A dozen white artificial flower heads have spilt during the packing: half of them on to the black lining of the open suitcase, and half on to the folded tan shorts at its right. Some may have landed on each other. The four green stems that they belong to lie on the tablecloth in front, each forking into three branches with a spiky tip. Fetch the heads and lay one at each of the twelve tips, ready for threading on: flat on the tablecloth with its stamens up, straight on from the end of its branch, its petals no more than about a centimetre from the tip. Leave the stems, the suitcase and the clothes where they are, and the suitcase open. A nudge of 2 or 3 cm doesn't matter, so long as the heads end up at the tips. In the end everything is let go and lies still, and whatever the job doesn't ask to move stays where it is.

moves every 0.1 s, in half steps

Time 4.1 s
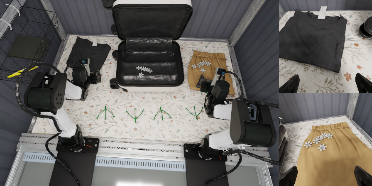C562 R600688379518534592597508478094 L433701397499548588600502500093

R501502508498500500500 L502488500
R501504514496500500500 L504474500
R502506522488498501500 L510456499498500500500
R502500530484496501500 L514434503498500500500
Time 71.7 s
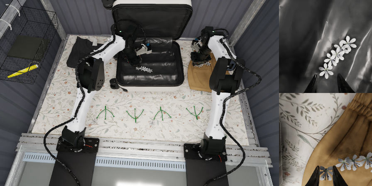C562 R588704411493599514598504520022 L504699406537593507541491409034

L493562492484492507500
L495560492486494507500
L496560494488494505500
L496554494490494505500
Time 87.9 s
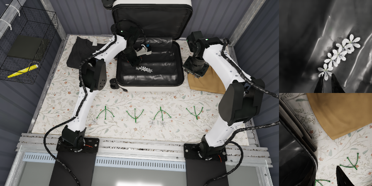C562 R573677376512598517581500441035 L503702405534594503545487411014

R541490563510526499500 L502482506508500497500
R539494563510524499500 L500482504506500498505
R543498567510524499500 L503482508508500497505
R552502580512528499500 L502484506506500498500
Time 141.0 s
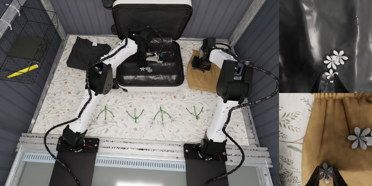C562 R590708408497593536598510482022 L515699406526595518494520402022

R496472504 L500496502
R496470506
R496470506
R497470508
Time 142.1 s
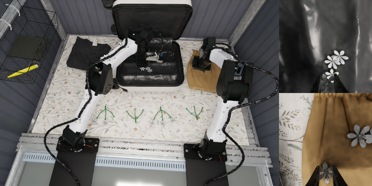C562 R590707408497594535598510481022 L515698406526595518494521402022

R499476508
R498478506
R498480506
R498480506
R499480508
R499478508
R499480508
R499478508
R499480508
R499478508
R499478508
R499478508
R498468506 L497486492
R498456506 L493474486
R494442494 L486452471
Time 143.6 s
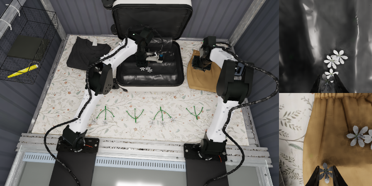C562 R590706408497594535598510481022 L514698405525595518494520402022

R491430483 L481430457
R484428467 L474414442500502498500
R479434455 L473406434502506498500
R474454446500496500500 L475422432500508498500
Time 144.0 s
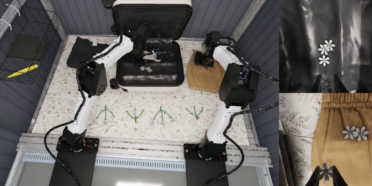C562 R589694405497592539598510483022 L510687399525595518494520402022

R473468436498492500500 L472440424496512500500
R473472432500490498500 L472456418494516500500
R471470430502486498500 L469460408490518499500
R476474450502488498500 L481468427492516497500
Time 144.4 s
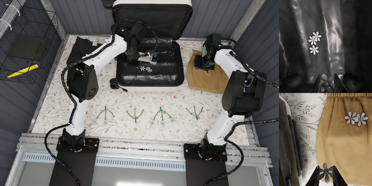C562 R585688395496592540599510487022 L504680389525596515488519402022

R474474452504486498500 L483470425492518495500
R474482444504482498500 L480478417492520497500
R469484428504478498500 L471484402488524497500
R472482448504482500500 L482482421492520497500
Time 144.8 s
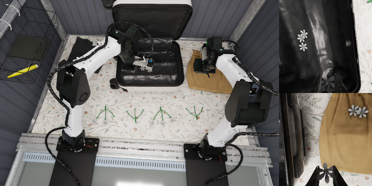C562 R583684387495591541600508494022 L499676379526596511481516403022

R470480450508480499500 L484484421492522495500
R466490444506478500500 L480494413490524495500
R461494429506474500500 L470504396486526497500
R468490450506478502500 L482500417488522497500
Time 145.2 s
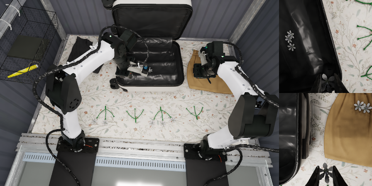C562 R579680378493590544600506504022 L494675369526596505472513405022

R468494450508478501500 L484502419490524495500
R468506442506476502500 L482512413488526495500
R461514427506472502500 L470524396484528497500
R466506450506476502500 L482514419488522495500
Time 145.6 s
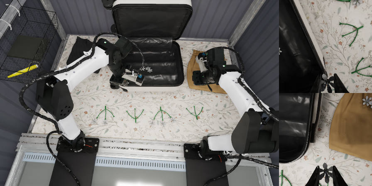C562 R576679369489588546599505514022 L489676358527596499463509408022

R467512456508476501500 L484518421490524495500
R466526452508476501500 L482528417488524495500
R461540437506472502500 L473540402486528497500
R469526456508478501500 L482528423488522495500
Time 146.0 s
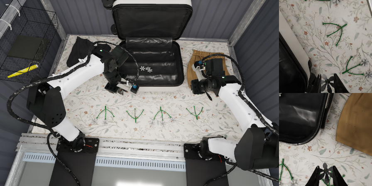C562 R572682360485587546597504525022 L484680348526596492454505411022

R472526470510480501500 L487532429489522493500
R472540474510480501500 L487542429489522493500
R471556462508478501500 L478558415486524495500
R476540474508482503500 L487542433488520495500
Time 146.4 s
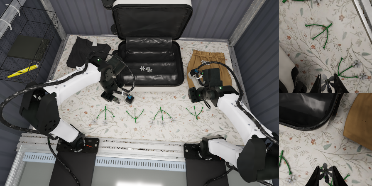C562 R570688353482587547594502533022 L480686339525596486446502416022

R477536486510482503500 L490546441489518493500
R477542492512482503500 L492554440491518493500
R477550488510484503500 L487560437490518495500
R479550487508484503500 L490560443490516495500
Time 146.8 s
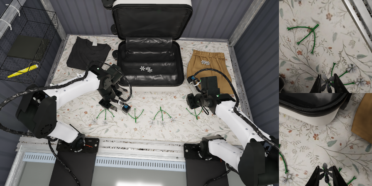C562 R568695350480586547592500539022 L478694332524595482440500420022

R480540497510486505500 L497554456491514493500
R482536501510488505500 L497552458491512493500
R484526501508490505500 L501536464494510494500
R484524501506492506500 L502532468494508494500
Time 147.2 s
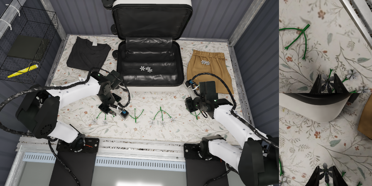C562 R567700349478584549591499543022 L477700330524595481437501423022

R486522501504494506500 L502532470492506495500
R486528497502494504500 L498534468490504497500
R486528495500494504500 L498532468490504497500
R488524495500494504500 L498530468490502499500
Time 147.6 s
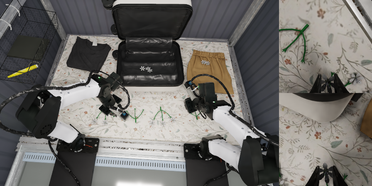C562 R567702349477584550590499543022 L477703330526595482436503423022

R488524497 L498532468488502499500
R490524495 L498532466488502499500
R490526495 L496534466486502501500
R489522493 L496526466488502501500
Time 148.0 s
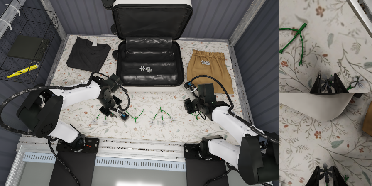C562 R567704349477584550590499544022 L477706329526595483436503423022

R490516495 L496520468488502501500
R490514495 L496516466488502501500
R490514495 L496516466486502501500
R489514493 L494516466486502501500
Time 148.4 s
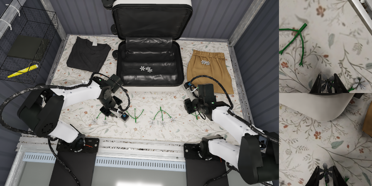C562 R567704349477583550590499544022 L477706330526595483436504424022

R489514493 L494516466486502501500
R489516493 L494516466486502501500
R489514493 L494514466486502501500
R489516493 L493514464486502501500
R489514491 L494512468488502501500
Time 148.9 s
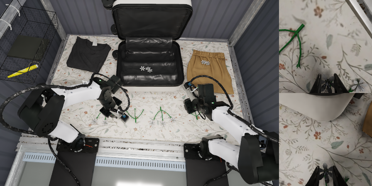C562 R567704349477583550590499544022 L477707328526595482435503424022

R489514491 L496510474490502501500
R489514491 L496508474490500501500
R489514491 L496508476490500501500
R489514491 L496508476490500501500
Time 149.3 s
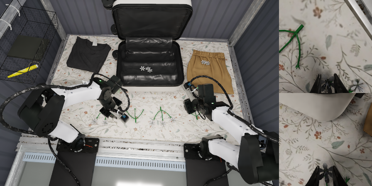C562 R567705349476583550590499544022 L477707328526595481435503424022

R491512493 L494508476490500501500
R494506498 L494508476490500501500
R496502502 L494508476490500501500
L494508476490500501500
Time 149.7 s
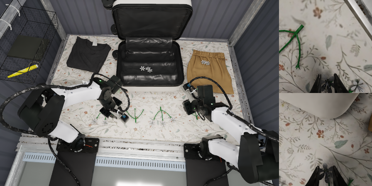C562 R566706348475583549589500545022 L477707328526595481435502424022

L494508476490500501500
L497508480492500501500
L499504486
L499502492
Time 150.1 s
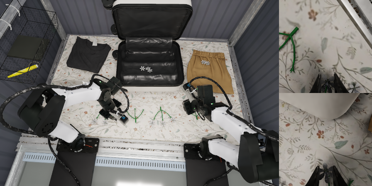C562 R566706348474583549589500545022 L476708326526594478435500424022

L500502494
L498502494
L498502496
R498504506504502500500 L502504494
R497504514506502502500 L506508494500500500500
R499512514 L506512494
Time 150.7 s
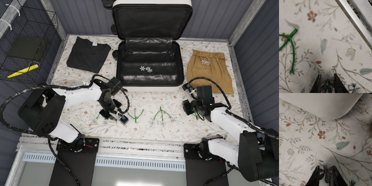C562 R565707349474583550589500546022 L477709325526594478435500424022

R503516512 L504514494
R503518508502502500500 L502514498
R502516506 L502514498
R503512508 L502512500
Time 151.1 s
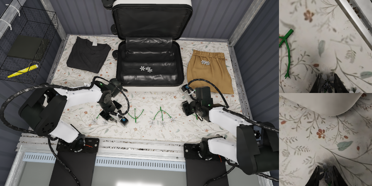C562 R565710349474583549589500546022 L477711324526594478435500424022

R504510504 L502510500500500500500
R504508504502502500500 L502508500
R504506504 L502508498498500502500
R504504504500502500514 L502506498498500502514
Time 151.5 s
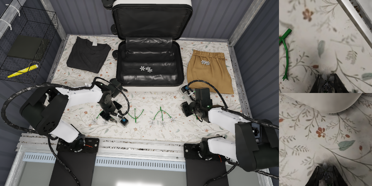C562 R565712349474583549589500546025 L477712324526594477434500424024

R504502502500502500512 L502504498498498502513
R504500502500502500507 L502502502500498500508
hold
R502498502
hold
R502490502 L502486502
R504482502 L502472500
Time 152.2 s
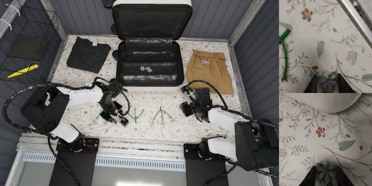C562 R565712348474583549589500546034 L476712324525594477435499424034

R504466506 L505446508500496500500
R507448512 L509420519502494498500
R512440531500500498500 L517404535506488498500
R521440543498498496500 L517404537504482500500
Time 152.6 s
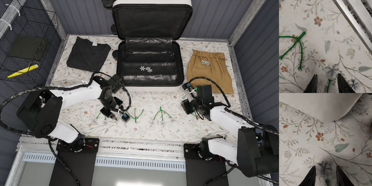C562 R566706351474582550589500546034 L479702327527594479436501423034

R525452540496496494500 L510416533500478502500
R529464540494494494500 L509422541500474504500
R531470544491492493500 L510424549502470504500
R534470554491490493500 L514424559502468504500
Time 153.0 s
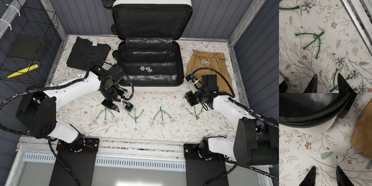C562 R570701359476584548588499547034 L483690334530594483446503416034

R523474540494490494500 L507448546502474504500
R525476540496488494500 L508456550502472506500
R529480544493488492500 L508456556502468506500
R536476558493488492500 L515448573506464506500
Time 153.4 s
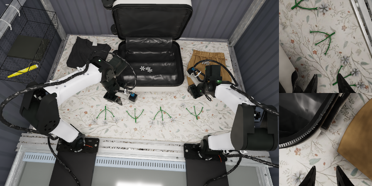C562 R575698368476586545586497550034 L486683341532594486457501410034

R539476567493488490500 L520448587508460505500
R541478567491486491500 L520452589508458505500
R536482560491486491500 L516460583508460505500
R538486557489486491500 L516466587508458505500
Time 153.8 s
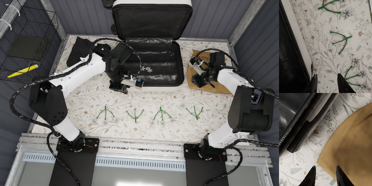C562 R581696380478588542584494555034 L491677352533594494473503404034

R538490555489486489500 L519468591510458505500
R538490551489486491500 L518472589510460505500
R540494549489488491500 L519478593510458505500
R542496547489490491500 L519482597512458505500
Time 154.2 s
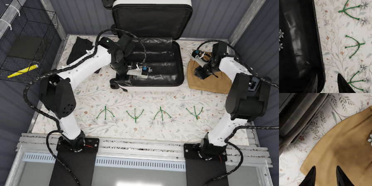C562 R586695391479590539580492560034 L496675363532595500490504401034

R539496545489490491500 L519484599512458505500
R539498543489490491500 L520494603512458503500
R539500539487492491500 L522500605514460503500
R541502539487494491500 L522504609514460503500
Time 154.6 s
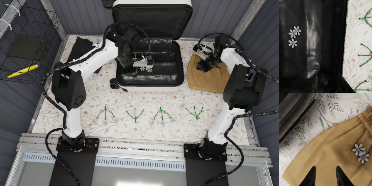C562 R591695402480591537576491564034 L500677375530595506508504400034

R534502522489496493500 L514498585516468503500
R531506516489496493500 L514504585516470501500
R533506516489496493500 L514510587516470501500
R536504529489498493500 L524520603518468501500
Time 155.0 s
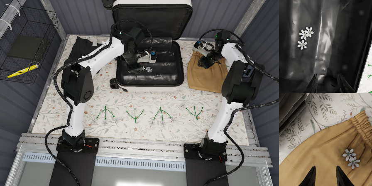C562 R594695408481592535574490566034 L504681384527596511520505402034

R531504518489500493500 L516514585518476501500
R531508514490500495500 L512520579516478501500
R531510514490500495500 L512524581518482499500
R532508520492500497500 L516522585518482499500
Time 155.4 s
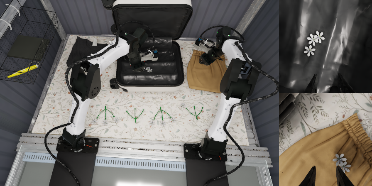C562 R597696414481592534574490567034 L507689392525596513528506404034

R531512518492502497500 L512532579516486499500
R529514510492502497500 L509528572516490499500
R527512508492502497500 L509520566518492499500
R520508501492500497500 L506504558518494499500
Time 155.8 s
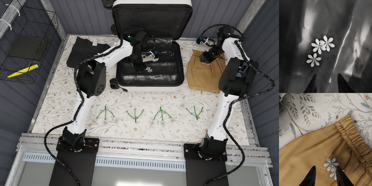C562 R599699418482592534574490567034 L509698397525596514530506405034

R520508501492500497500 L506500554518494499500
R520510497492502497500 L504498552518494499500
R520510499494502498500 L504498550516494499500
R520512497494502498500 L501500548516494499500
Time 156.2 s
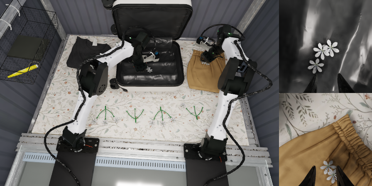C562 R600700419482593533574491567034 L510701399525596515530507405034

R520510497494502498500 L501496546516494499500
R516508497494502498500 L499496544516496499500
R514508495494502498500 L499498544516496499500
R514510495494502498500 L499502542514496501500
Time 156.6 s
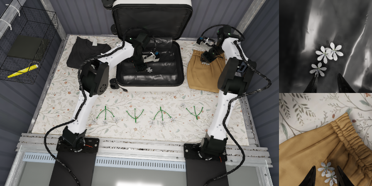C562 R601702420482593533574491567034 L510702401526595516531507405034

R512508493 L499500540514496501500
R514504493 L499494538514496501500
R512502493 L499486538514496501500
R512500493 L499480538516496499500
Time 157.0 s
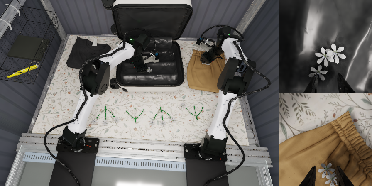C562 R601703420482593532574491567034 L510704401525596515531507405034

R514500493 L499480536516496499500
R514500493 L496482534514496501500
R512500493 L494484532514496501500
R512500493 L494484532514496501500
R512500493 L494484532514496501500
R512500493 L494484532514496501500
R512500493 L494484532512496501500
